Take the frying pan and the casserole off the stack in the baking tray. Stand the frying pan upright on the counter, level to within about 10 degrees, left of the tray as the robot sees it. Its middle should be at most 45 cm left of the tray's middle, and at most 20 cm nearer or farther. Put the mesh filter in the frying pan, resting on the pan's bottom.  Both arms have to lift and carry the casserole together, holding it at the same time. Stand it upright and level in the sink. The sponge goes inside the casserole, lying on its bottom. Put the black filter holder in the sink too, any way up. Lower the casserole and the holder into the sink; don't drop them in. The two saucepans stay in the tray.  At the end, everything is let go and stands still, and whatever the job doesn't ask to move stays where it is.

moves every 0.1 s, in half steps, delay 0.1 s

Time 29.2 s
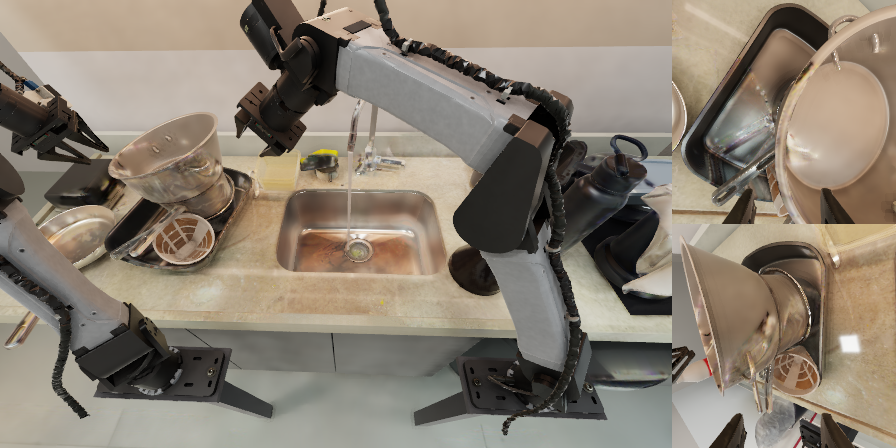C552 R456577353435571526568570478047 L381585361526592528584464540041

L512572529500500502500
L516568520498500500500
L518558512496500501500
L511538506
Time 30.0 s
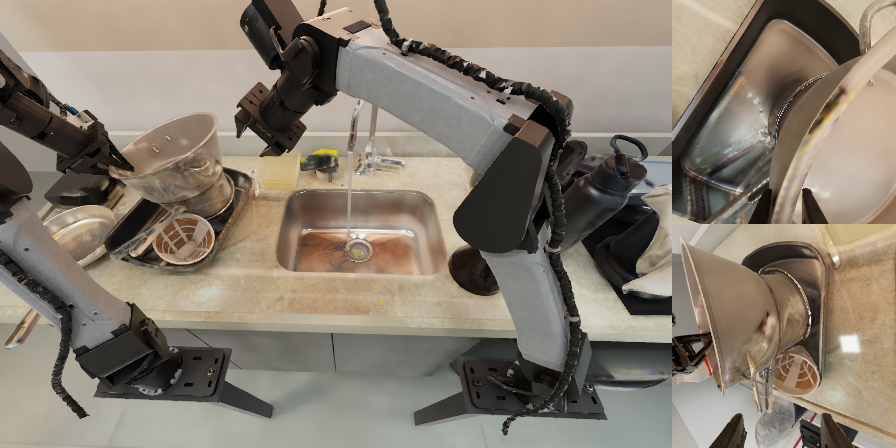C552 R456577353435571526568570478047 L385598365528593526583463541013

L491508496499498506494
L491490496502498517494
L489472495506496528494
L491448494511496543494
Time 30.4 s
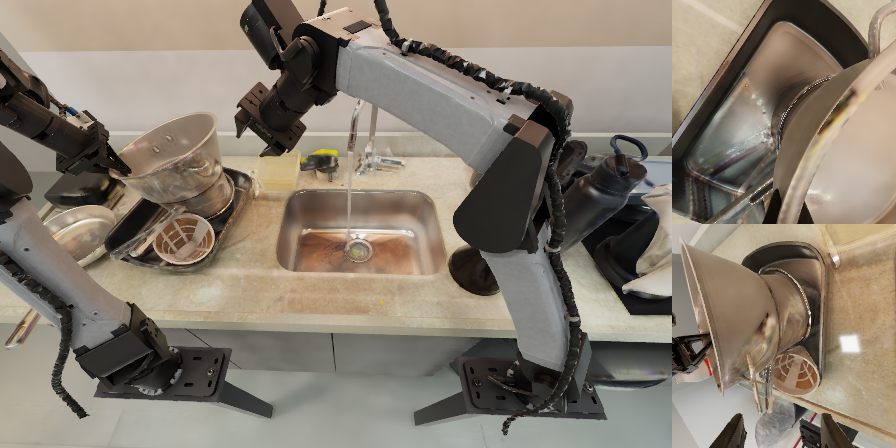C552 R456577353435571526568570478047 L385598365526593526583465542007

L493426492517496555494
L500406492523498562494
L504400491526500569494
L513400487526500567494
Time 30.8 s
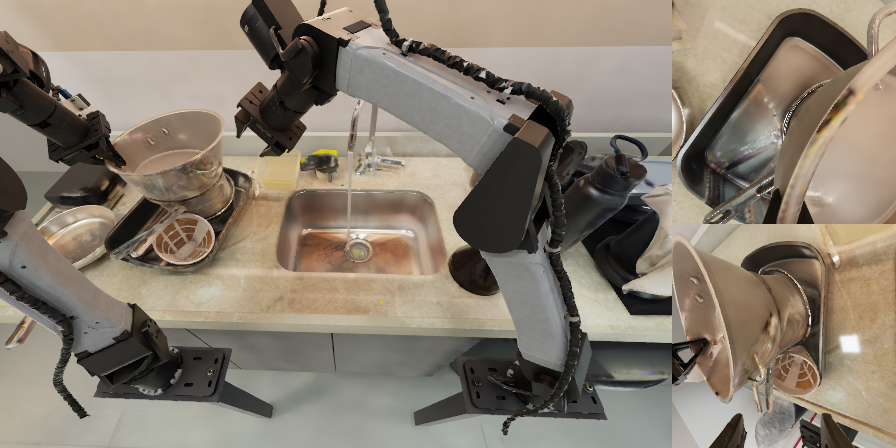C552 R456577353435571526568570478047 L387589363502595532589483542007

L520402482527498565494
L527410479526498559494
L529416478525500555494
L535432479523504544494
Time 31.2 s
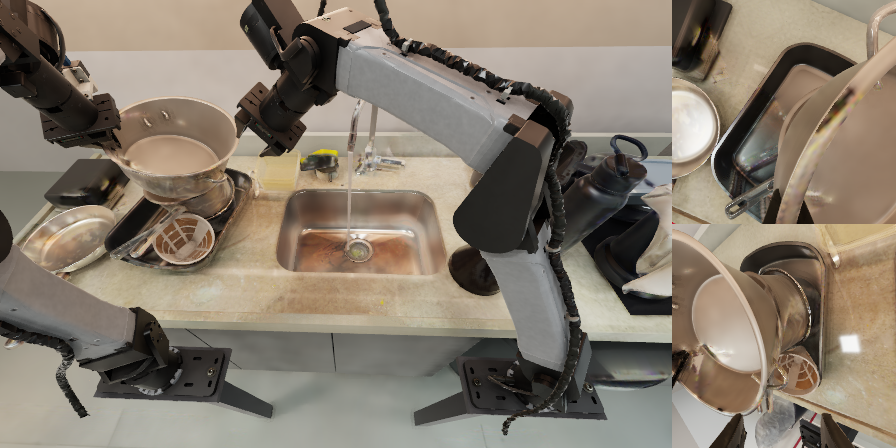C552 R456577353435571526568570478047 L394577361477588542592505539007

L541444482521506533494
L525458487516504522494
L512470492512502511494
L503478495509500506494
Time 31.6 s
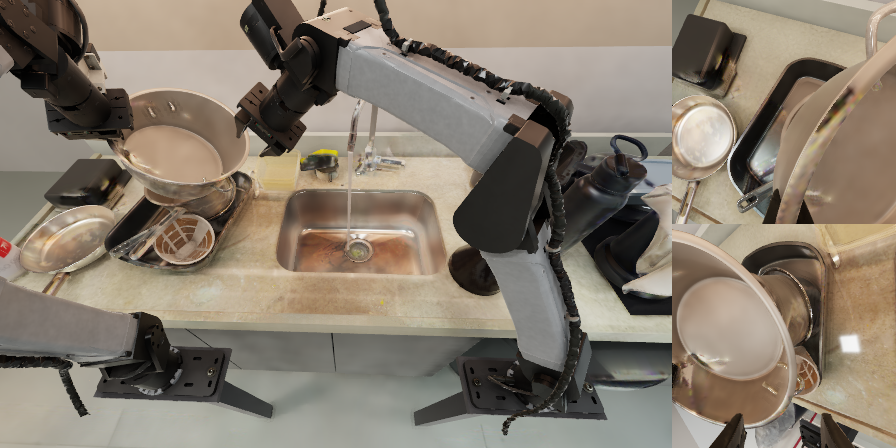C552 R456577353435571526568570478047 L399573359468582547592515537007

L501480496509500504494
L501480496509500504494
L503480497509502504494
L503480497507502504494
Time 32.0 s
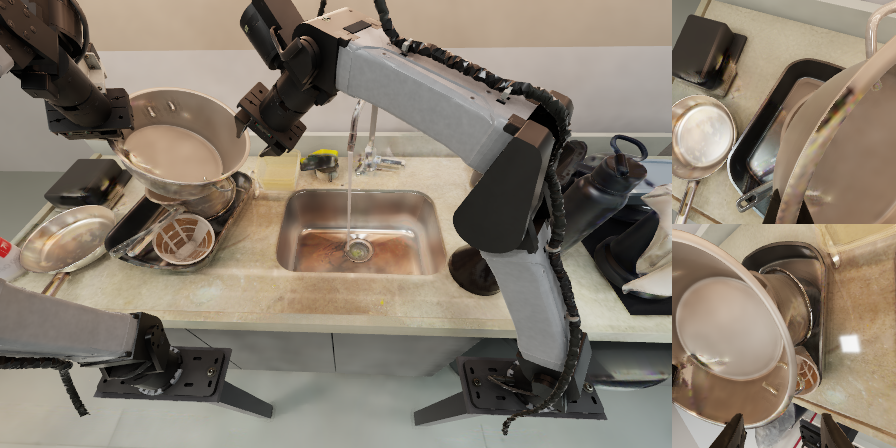C552 R456577353435571526568570478047 L399573359468582547592515537007

L500482500507502504494
L497480505508500502494
L488470516516496503494
L485460523522492503494
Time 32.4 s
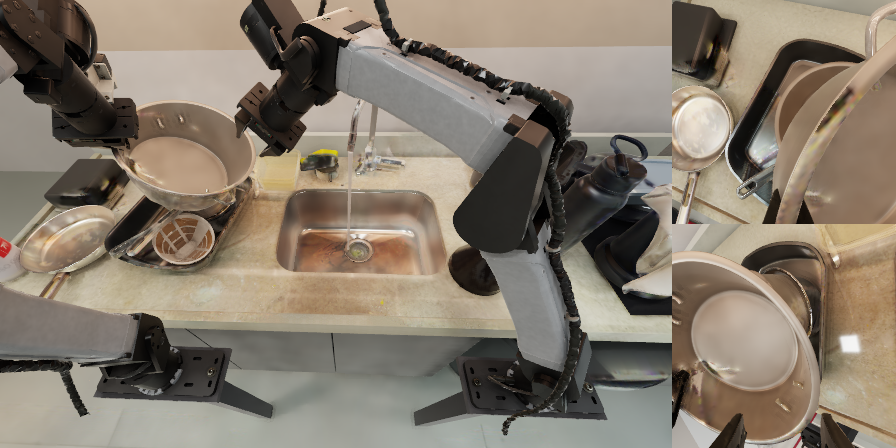C552 R456577353435571526568570478047 L402576356470585543593517531007

L484460525524492503494
L486462526522492503494
L488464526522494503494
L493470523518496502494
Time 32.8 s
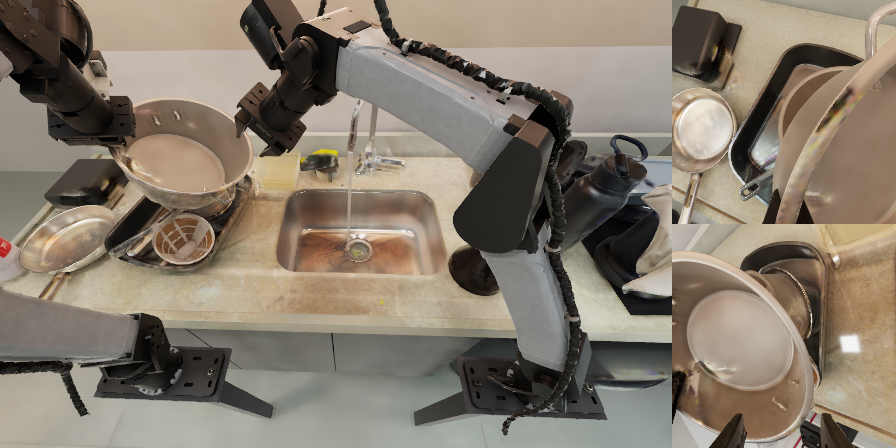C552 R456577353435571526568570478047 L400574356468583546593517533007

L496478520514496501494
L499482514510498500494
L500486508506498499494
L503490505
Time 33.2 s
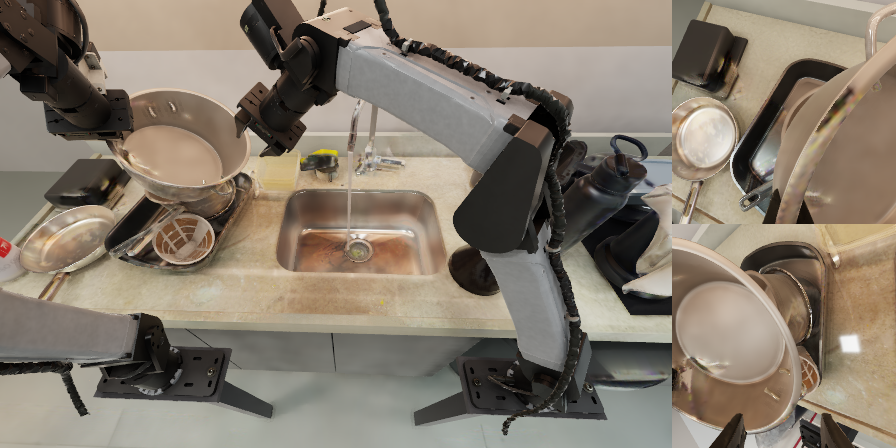C552 R456577353435571526568570478047 L399572358466581548592517536007

L507494504
L509498504501502494494
L510502502501504496494
L510502502499504496494
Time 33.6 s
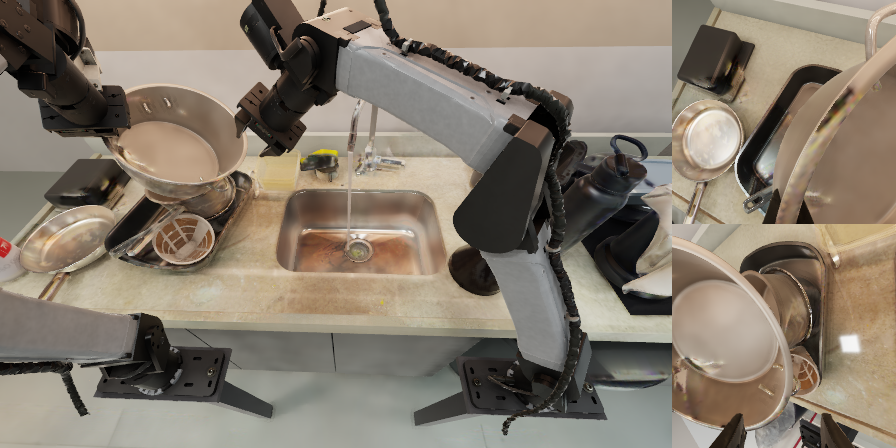C552 R456577353435571526568570478047 L398570359464579549591518538007

L508504502
L506504501
L504504499
L502506498
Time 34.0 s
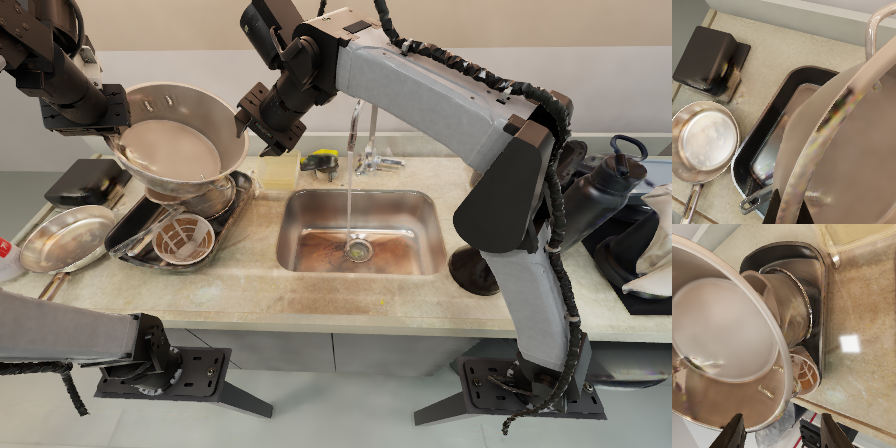C552 R456577353435571526568570478047 L399570359466580550592516537007

L502506498
L500506498
L500504498
L500504498
L500504498
L500504498
L500504498
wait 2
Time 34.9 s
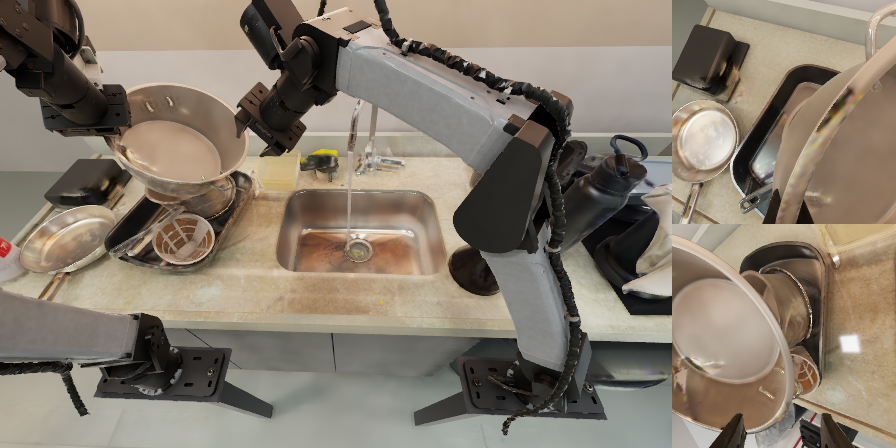C552 R456577353435571526568570478047 L399570359466580550592516537007

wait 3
R482514506505496503500
R463528512511490506500
R455554511509490504500
R452574506504490499500
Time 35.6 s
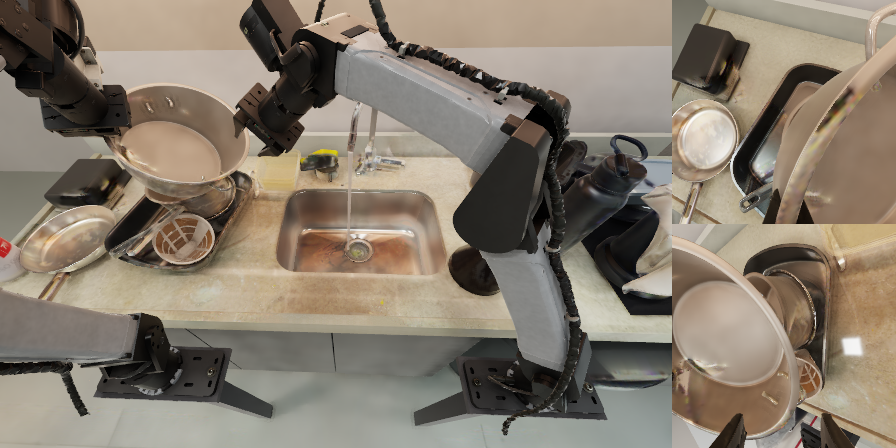C552 R454578355433569527567572481047 L399570359466580550592516537007

R452572504502492498500
R454560504500492498500
R458544505
R459530507
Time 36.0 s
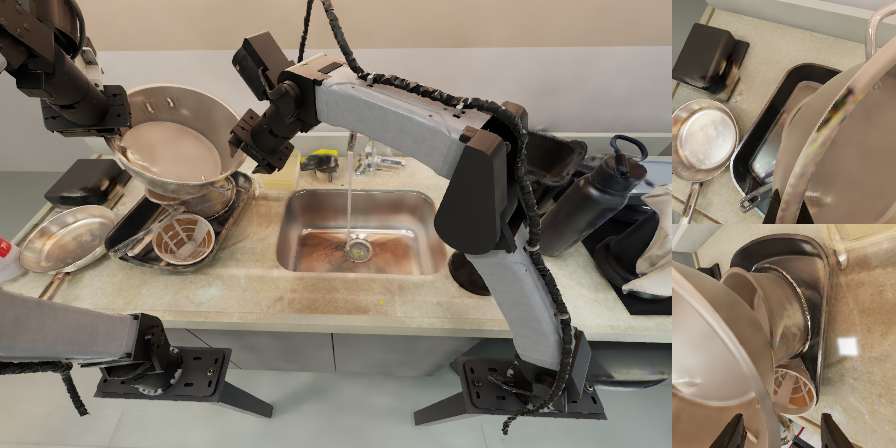C552 R448591356434571524569570482047 L399571359466580549592516537007

R471512502503496503500
R480500498503496503500
R489494495
R490492498
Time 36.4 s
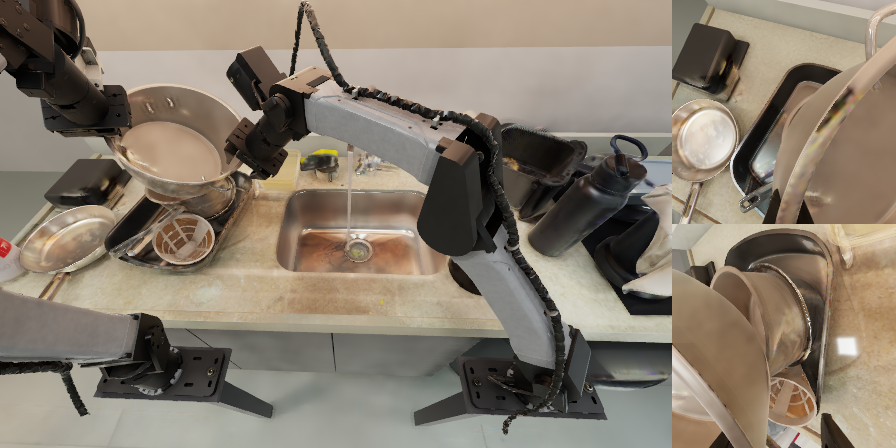C552 R445593357434571524569570483047 L399571359466580549592516537007

R490496498503498503460
R491498496503498503460
R495502495500498500475 L499502496
R506512493495502495492 L499504494498500500494
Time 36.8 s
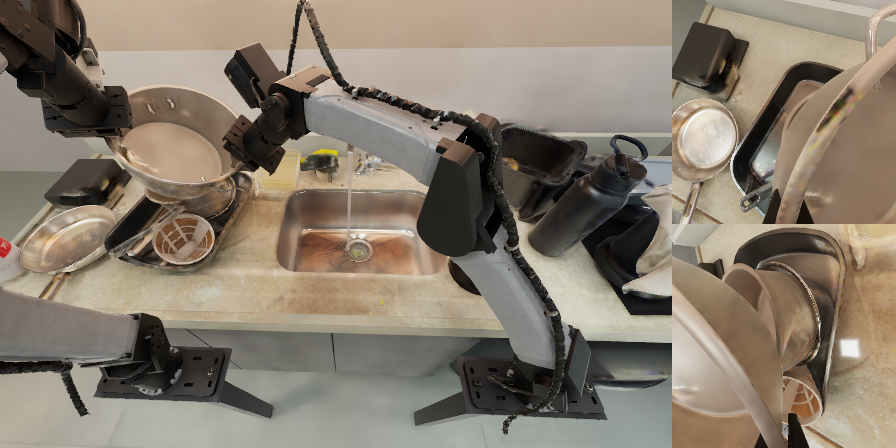C552 R444592356432569524568572487009 L399571358466581549592516536007

R508502493495502497493 L500496490496498499494
R508494493495504497493 L501490486
R514478491494506499493 L508476481496496499494
R519466490496506499493 L515466477
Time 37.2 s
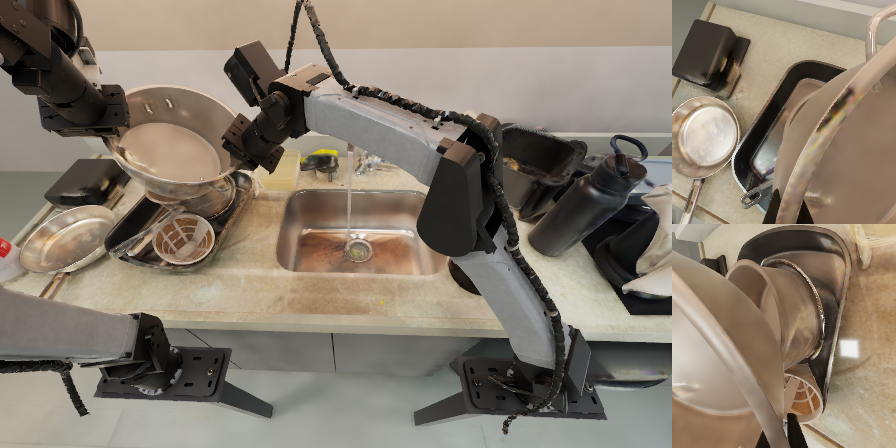C552 R443590356431568523568573489008 L399569358466581548591516537007

R532466483494508499494 L529460480500498500494
R548464476495508495494 L543456483504502499494
R547474480495510493494 L539470488505504497494
R536488487495510493494 L528484494505502497494
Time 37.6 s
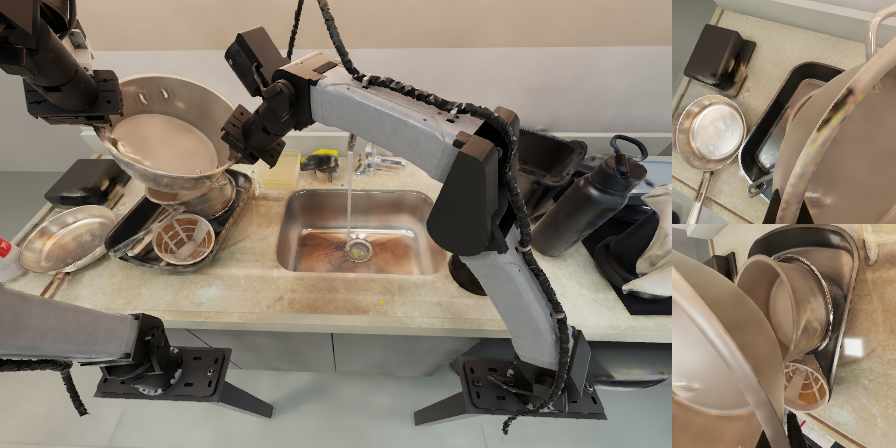C552 R447584354430567523567574489008 L402563356465580548591518537007

R521500490493508494494 L515494495
R517504489493506494494 L511498494
R517502489493506494494 L511498494
R516504491493506494494 L511498494
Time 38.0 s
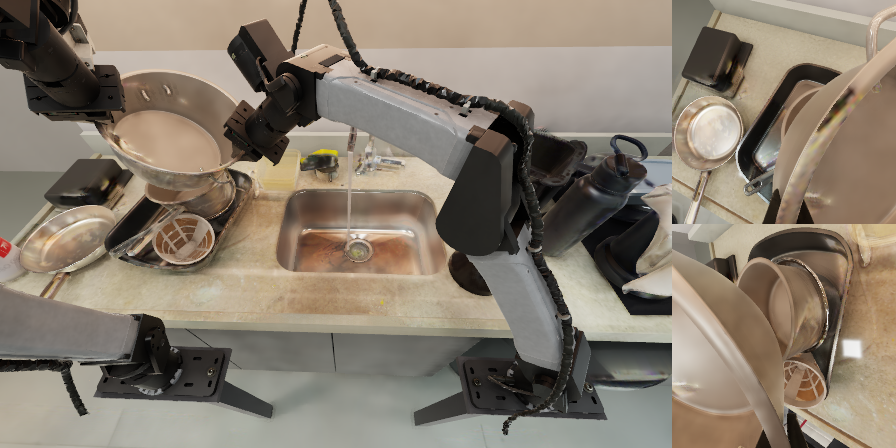C552 R447584354430567524567573489008 L403563356465580549591517537007

R514504491493506494494 L509498496
R512504492495506495494 L507496497
R509504496495506497494 L505496497
R507504497497506497494 L502496498
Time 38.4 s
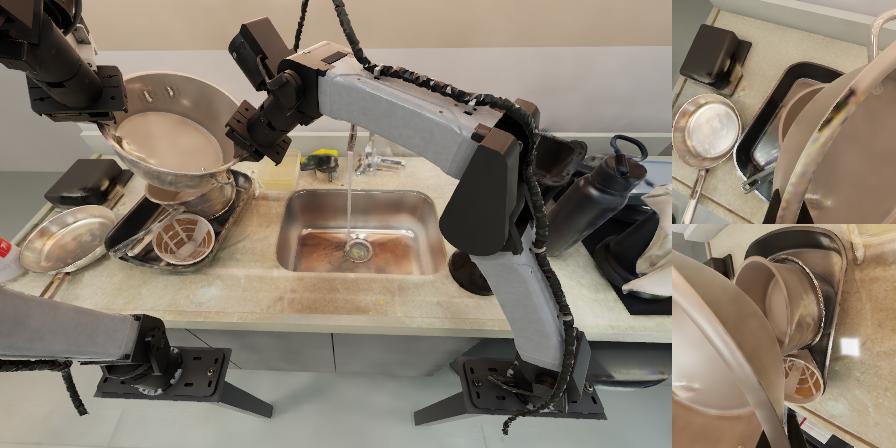C552 R448583353431569523568572488008 L404563355465580548591517538007

R504506499 L500496498
R502508500
R502510502
R502510502
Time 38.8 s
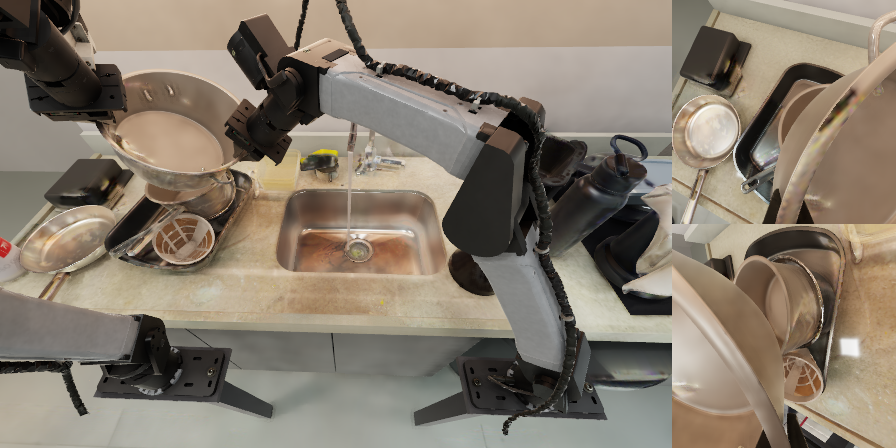C552 R449583352431569524568572487008 L404562355465580549591516538007

R501510504
R501508504
R501508506
R501508506
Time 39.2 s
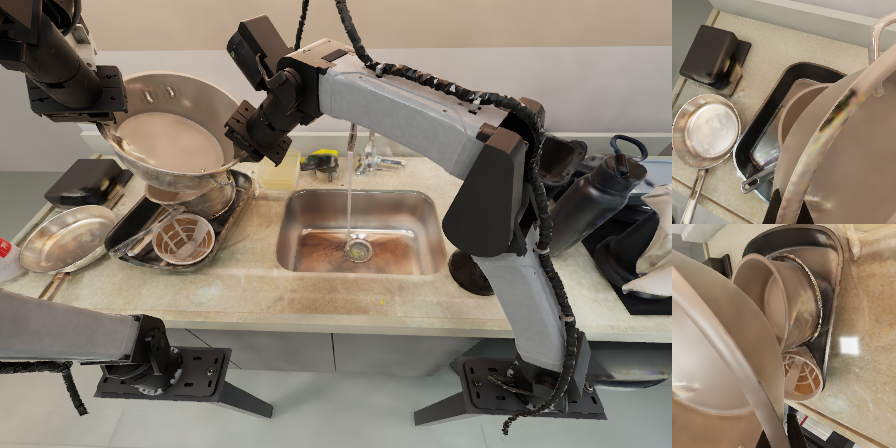C552 R449583352432569523568572486008 L404563355465580549591516538007

R501508506
R526518504499502496494 L524514501502498490494
R549528499500502492494 L549532502504494482494
R589548485496504483494 L584560500502498474494
R616558476493504476494 L610574502501500467494
R626560475492506472494 L620582504500500463494
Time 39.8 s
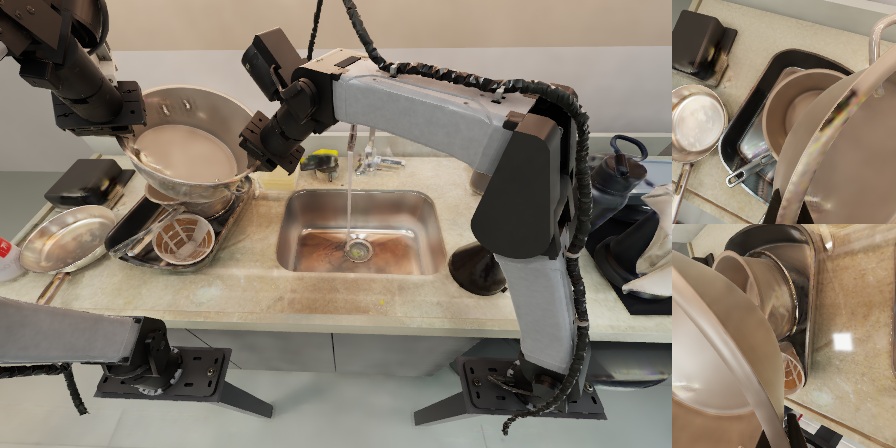C552 R457588348436573522571568482008 L411570353470583547592513536007

R626558475490506469494 L621582506500502461494
R622558476490504469494 L620582506500502461494
R621560471490504469494 L622582504501502459494
R621562469490504469494 L628582506499504459494
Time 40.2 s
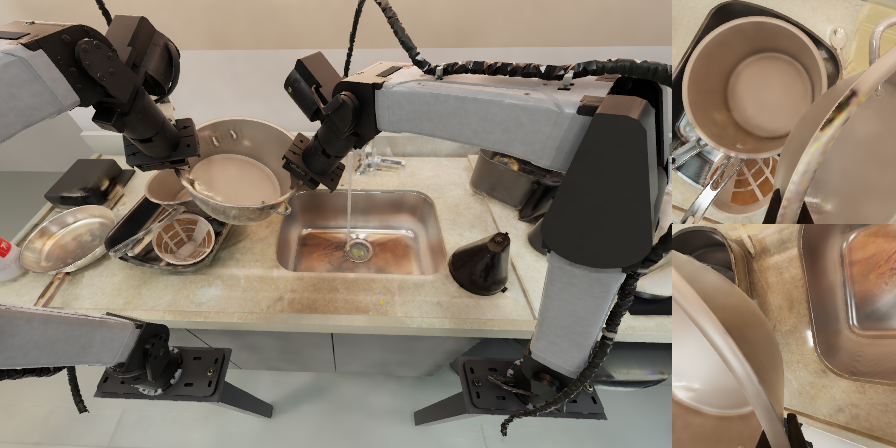C552 R477597343448583520579556475008 L429586351484589543595502532007

R623562470490504469494 L633580509499504457494
R621564480488504469494 L633584517499506457494
R619568487488504469494 L638592526495508456494
R615572499487504466494 L635598536493510456494
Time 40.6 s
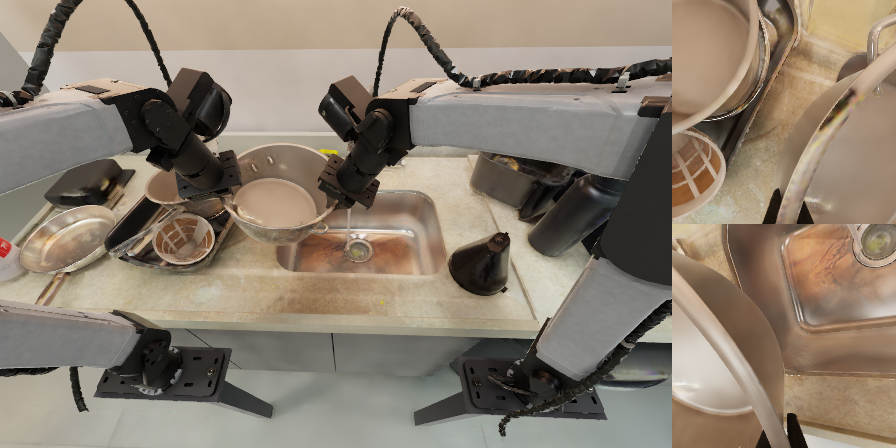C552 R494605339460590517585544470008 L446601348498592540596490528007

R610574504487506466494 L634600542494510454494
R601572514489504467494 L627598548493508456494
R595572523488504469494 L622600551493508457494
R583574533491502474494 L609604546492502463494
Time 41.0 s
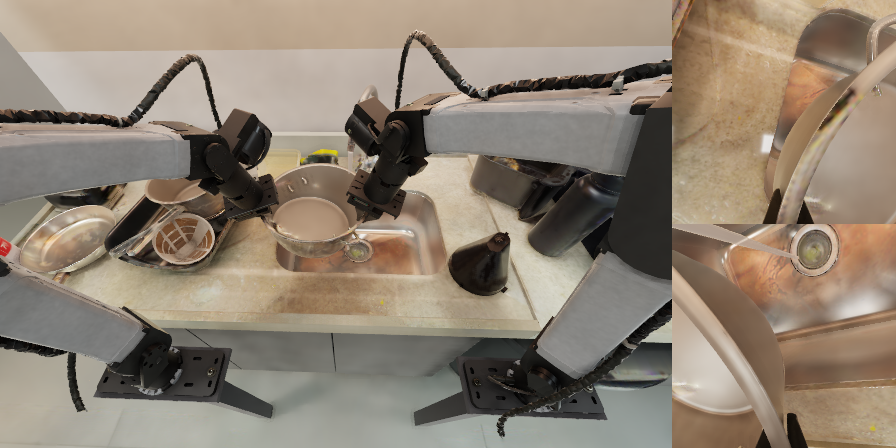C552 R509615339474596513589529464008 L462618351513593534595478524007

R571576538494498480494 L596610539488498469494
R573578530499496487494 L594598529491498477494
R576580529502496492494 L595588523494496482494
R578576527505496497494 L598576520499498485494
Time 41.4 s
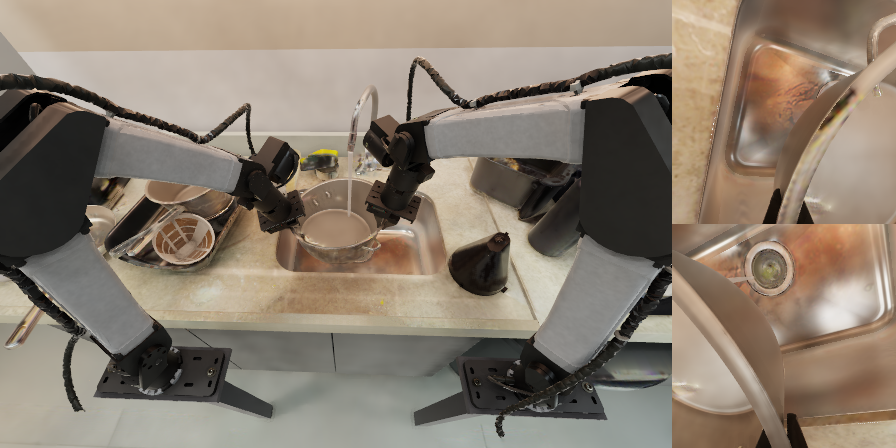C552 R521626343484598509590518461008 L475635355523593529592470523007

R577574531508498500494 L597568523501498488494
R564580535510500502494 L584570529503500488494
R551588536510502502494 L571574532504500491494
R528594531508500502494 L543584526502498492494
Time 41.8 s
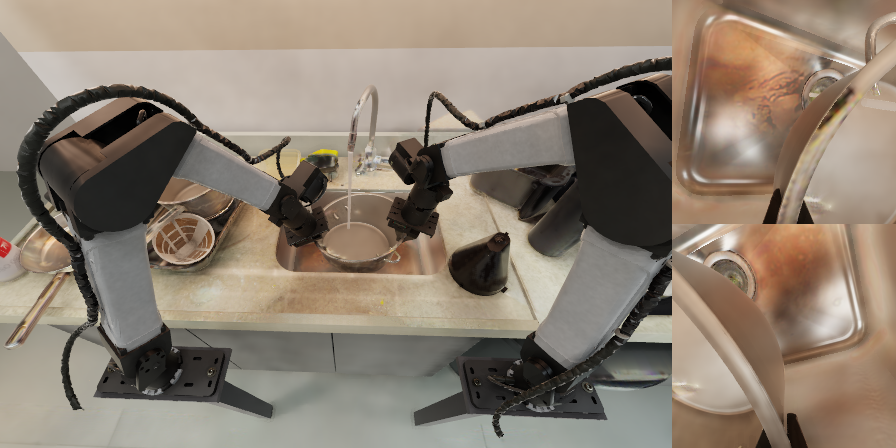C552 R533639342486599507590516460008 L487649355525593527592468522007

R515596526506500499494 L526588522501498494494
R509588523506500499494 L514580519501498494494
R507578522507500497494 L511574517499498494494
R511564515505500497494 L508562512499498496494
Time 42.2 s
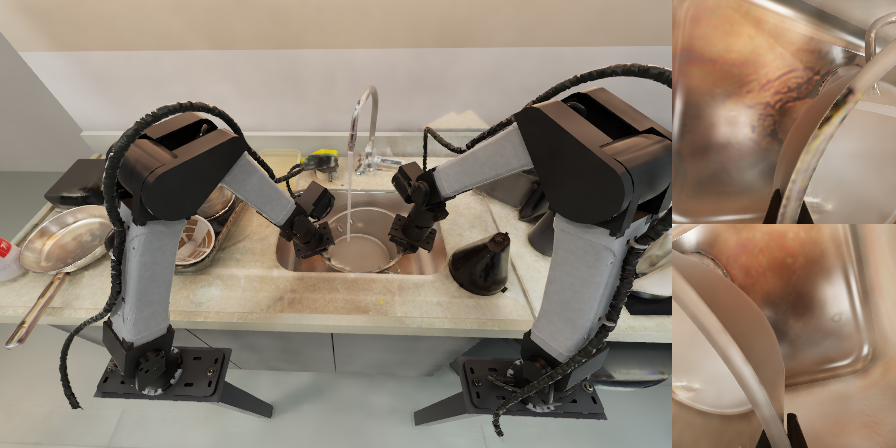C552 R535653343485599506590516459008 L488663355524594526593470522007

R514556509503500495494 L505556507497498495494
R514538509503500495494 L506538510
R514524509503500495494 L507524508
R514514509503500495494 L507514508
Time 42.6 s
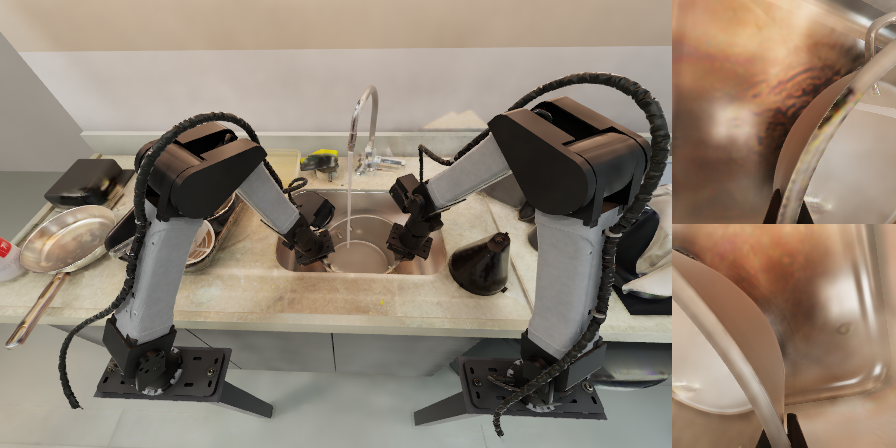C552 R535660343484599505590516459008 L488670355524594525593470523007

R516510510503500495494 L507510508
R517510508501500494494 L507510508
R515510507501500494494 L507510508
R515508507501500494494 L507510508
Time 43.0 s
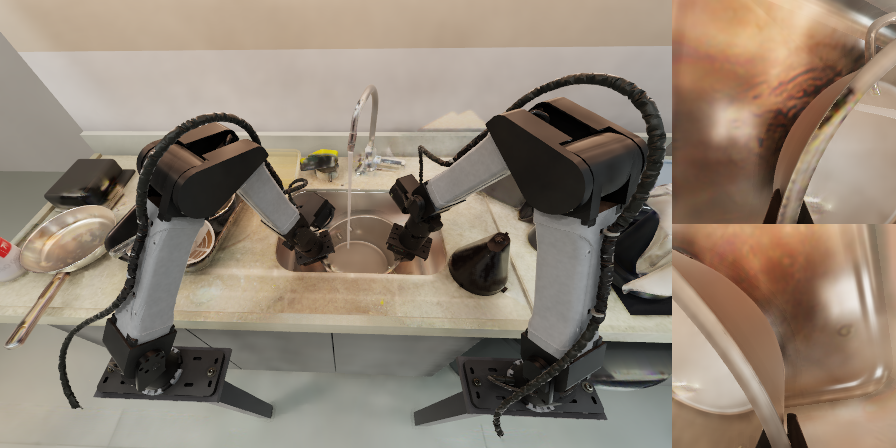C552 R535661343484599506590517459008 L488670356524594526593470522007

R513506505 L507508504
R510506500 L505508497495498497494
R507506497 L502506492495498497494
R507504497 L500506490495498497494
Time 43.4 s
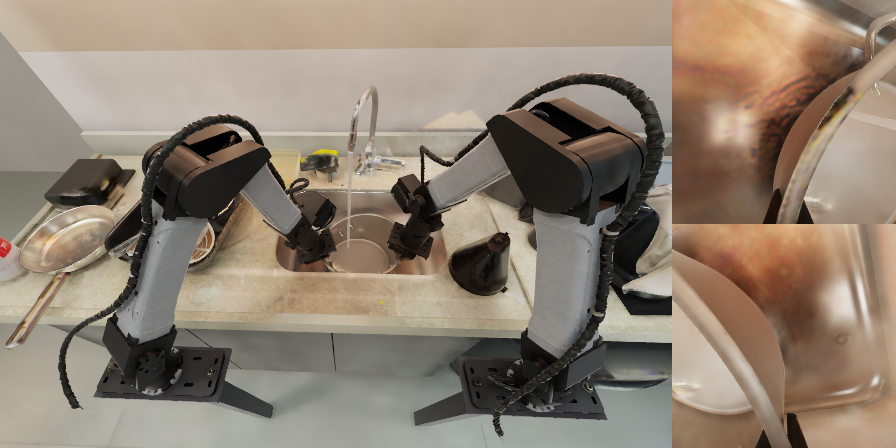C552 R536661344485599507590517459008 L489671357525593527593469522007

R507504495 L500504490495498497494
R505504495 L500504490495498497494
R505504495 L500504490495498497494
R505504495 L500504490495498497494
R505504495 L500504490495498497494
R505504495 L500504490494498499494
R505504495 L500504490494498499494
R505504495 L500504490
R505504495 L499502494494498499526
R505504495 L498502498494498499526
R505504495 L488506489494506507519
R501502488494496499493 L461524471494514527500
